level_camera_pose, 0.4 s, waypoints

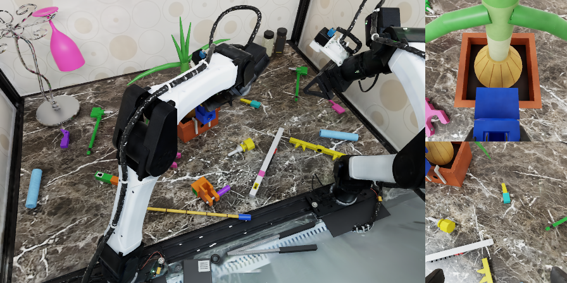R 277 496 604, -54 71 45, 64 0 77, 94. L -20 549 593, -42 73 53, 79 0 62, 32. Camera 730, 0 78 62, 100 0 0
R569624401446571545564500577094 L495637398458573553579500562032

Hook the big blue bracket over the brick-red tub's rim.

R569624401446571545564500577095 L496639398458574553578501562000
